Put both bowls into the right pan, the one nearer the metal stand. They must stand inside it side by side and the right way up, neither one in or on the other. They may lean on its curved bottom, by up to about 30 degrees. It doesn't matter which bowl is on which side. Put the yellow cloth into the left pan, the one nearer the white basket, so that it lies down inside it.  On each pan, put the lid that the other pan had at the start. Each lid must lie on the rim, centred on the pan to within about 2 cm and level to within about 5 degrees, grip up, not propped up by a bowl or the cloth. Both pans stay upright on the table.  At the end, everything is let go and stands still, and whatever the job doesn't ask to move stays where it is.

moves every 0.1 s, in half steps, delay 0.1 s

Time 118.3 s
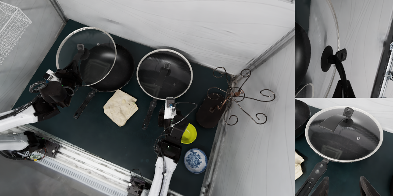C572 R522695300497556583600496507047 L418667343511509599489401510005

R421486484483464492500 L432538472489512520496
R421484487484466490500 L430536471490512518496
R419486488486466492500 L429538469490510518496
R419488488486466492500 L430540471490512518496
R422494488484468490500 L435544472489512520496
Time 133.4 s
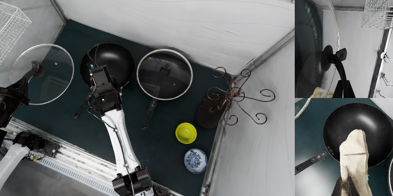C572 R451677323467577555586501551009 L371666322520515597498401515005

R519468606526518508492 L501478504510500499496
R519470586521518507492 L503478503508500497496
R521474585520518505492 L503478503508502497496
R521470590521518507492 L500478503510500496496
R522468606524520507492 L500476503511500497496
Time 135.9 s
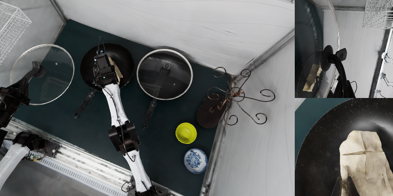C572 R436712356458572555591529531009 L371667323521515597498401516005

R460548509494502517492 L500474503511500497496
R463542512497502517492 L500474503511500497496
R465534510499502516492 L501474501511500497496
R472518509501502510492 L501474501511500497496
R475518506501500510492 L500474503511500497496
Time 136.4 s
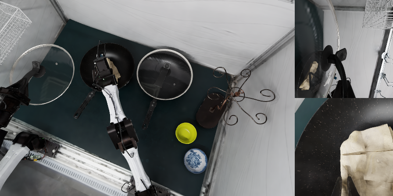C572 R430720357452571552588539528009 L371667323521515597498401516005

R477518506501500507492 L500474503511500497496
R480522506501500507492 L500474503511500497496
R482526507500502506492 L500474503511500497496
R482526504500502506492 L500474503511500497496
R480522506500500506492 L500474503511500497496
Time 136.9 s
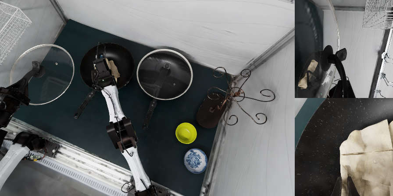C572 R428723357449569551586542527009 L371667323521515597498401516005

R482520504 L501474501511500497496
R486514506501500504526 L501474501511500497496
R489508506501500504526 L500474503511500497496
R492504506501502501520 L500474503511500497496
R492502506 L500474503511500497496
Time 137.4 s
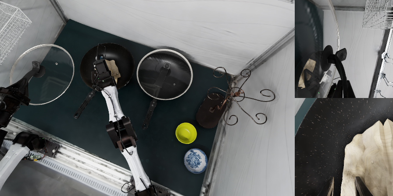C572 R426726357448569550585545527033 L371666323521515597498401516005

R493502507 L501474501511500497496
R493500507 L500474503511500497496
R493500507 L500474503511500497496
R494496506 L500474503511500497496
R497494506 L501474501511500497496
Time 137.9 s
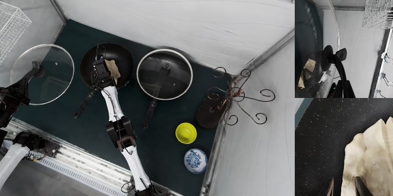C572 R425727357448569550585545527034 L371666323521515597498401516005

R501494504 L500474503511500497496
R504496504 L500474503511500497496
R504498501 L500474503511500497496
R504498501 L501474501511500497496
L501474501511500497496
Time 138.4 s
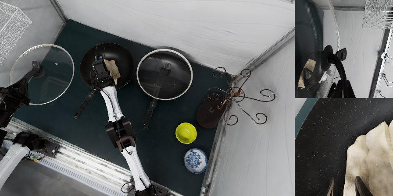C572 R424726358447568551585545527034 L371666323521515597498401516005

L500474503511500497496
L500474503511500497496
R510478496503508506500 L500474503511500497496
R517456491504516513500 L501474501511500497496
R527420484506528520500 L500476503511500497496
R531374486513536527500 L500474503511500497496
R534348491517542531500 L500474503511500497496
R535330498523546534500 L500474503511500497496
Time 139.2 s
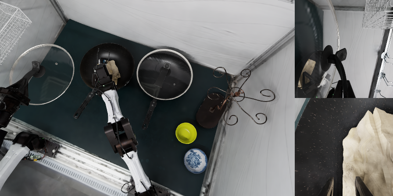C572 R428724353450566556585551515034 L371666322521515597498401516005

R541336495524548535500 L500474503511500497496
R548352488522548535500 L500476503511500497496
R562380480520548534500 L500474503511500497496
R570398474520548534500 L500474503511500497496
R554422480517536525500 L500476503511498497496
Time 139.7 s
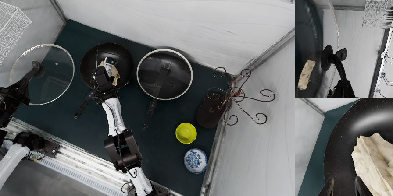C572 R436703349458553574577564497034 L371666322521515597498401516005

R558430478517536525500 L500474503511498497496
R569432475519536527500 L500474503511500497496
R566442473516532524500 L499474504511498497496
R575438472519534524500 L500474503511500497496
R582434471521538527500 L501474501511500497496
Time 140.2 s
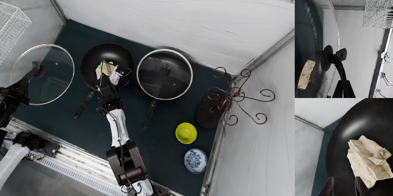C572 R446699343468545583566573485034 L371666322521515597498401516005

R573444471517534522500 L500474503511500497496
R578442470519536524500 L500476503510500499496
R580442467520538525500 L500474503510500499496
R575452467517534522500 L501474501510500499496
R579450465517536522500 L501474501511500497496
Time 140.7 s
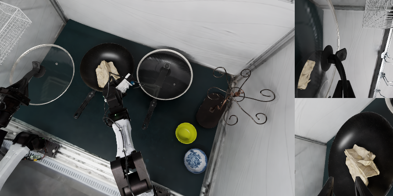C572 R459695336481538591553582477034 L371666322521515597498401516005

R585448462519538524500 L500474503511500497496
R576456463516532521500 L499474504511498497496
R582458463517534522500 L500476503510500499496
R586458464519538524500 L500476503510500499496
R576466465514534520500 L500474503511500497496
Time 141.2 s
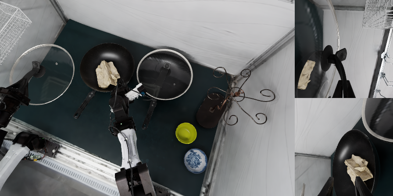C572 R471692329495531595538589473034 L371666322521515597498401516005

R583468467514536523538 L501474501511500497496
R590470465516538524539 L503476503511500497496
R580476470513532521520 L500476503510500499496
R586482472513534521500 L500476503511500497496
R586482475514536523500 L500474503511500497496
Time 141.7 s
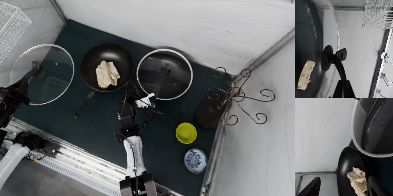C572 R485690324511526596520594472072 L371666323521515597498401516005

R578486475511532520500 L501474501511500497496
R573488480511530517500 L501474501511500497496
R566488484511526517500 L500474503511500497496
R562490485511524514500 L500474503511500497496
R556492485510522513500 L500474503511500497496
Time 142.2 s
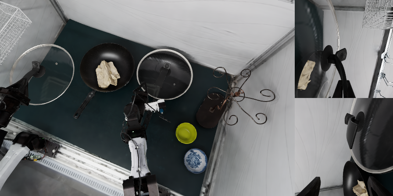C572 R498691323525524594505596474072 L371666323521515597498401516005

R544494487507518510500 L501474501511500497496
R537498488506514508500 L500476503511500497496
R532500487503512506500 L500474503511500497496
R531502488503512506500 L500474503511500497496
R531506488501512504500 L503474503511500497496
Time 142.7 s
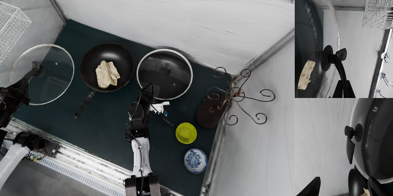C572 R504690322532522592497597478072 L371666323521515597498401516005

R532508490501512504500 L501474501511500497496
R530508490500512503500 L500474503511500497496
R524510490499508501500 L500476503511500497496
R517510491499506501500 L500474503511500497496
R514510491 L501474501511500497496
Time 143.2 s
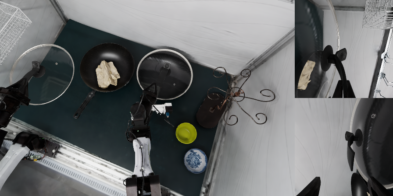C572 R507689322535522591493598480072 L371666323521515597498401516005

R511512491 L501474501511500497496
R511510491 L500474503511500497496
R511510491 L500474503511500497496
R508506494 L500474503511500497496
R503502497 L501474501511500497496
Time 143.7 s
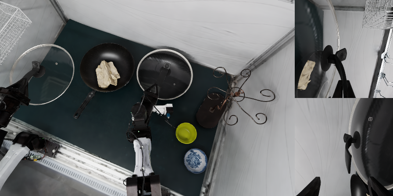C572 R508691321536522590492597479072 L371666323521515597498401516005

L500476503511500497496
L500476503511500497496
L500474503511500497496
R511508503501498499500 L503474503511500497496
R523520505503496497500 L501476501511500497496
R527524524 L500476503511500497496
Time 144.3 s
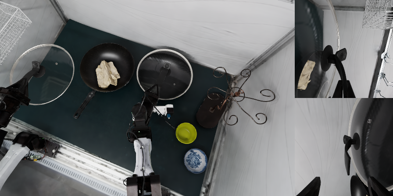C572 R510691321537522590492598480072 L371666323521515597498401516005

R520524539500494497500 L500474503510500499496
R510510555503492497500 L500474503511500497496
R508492566506492497500 L501474501511500497496
R510480569508492497500 L500474503510500499496
R513482566506494497500 L500476503510500499496
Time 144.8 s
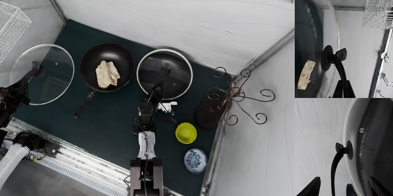C572 R516698327538524589492597478072 L371666323521515597498401516005

R512486559504494499494 L500474503511500497496
R509490554503494497494 L501474501511500497496
R505492544500492497483 L501476501510500499496
R503494537500492497486 L500476503510500499496
R502494530499494496478 L500476503511500497496
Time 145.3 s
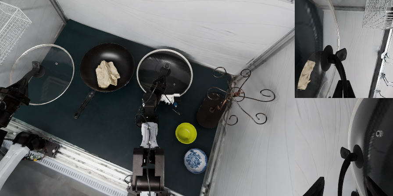C572 R519697337538521590492598481057 L371666323521515597498401516005

R499496524497494497485 L500476503511500497496
R497498517497494497478 L501476501510500499496
R496498513497494497485 L500476503510500499496
R496498510497496497468 L500476503511500497496
R496498510497496497476 L500474503511500497496
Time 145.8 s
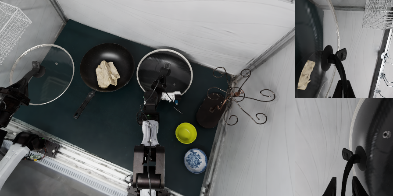C572 R520697339537520591492598481017 L371666323521515597498401516005

R496498510497496497492 L503476503510500499496
R496498510 L501476501510500499496
R496498510 L500476503511500497496
R496498510 L500476503511500497496
R496478507503496497496 L500474503511500497496
R494458506508496497496 L501474501511500497496
R494438506514496497496 L500474503511500497496
R496418504518496498496 L500474503511500497496
R494406503520496497496 L500474503511500497496
R494392503523496497496 L501474501511500497496
R494390500523496497496 L501474501511500497496
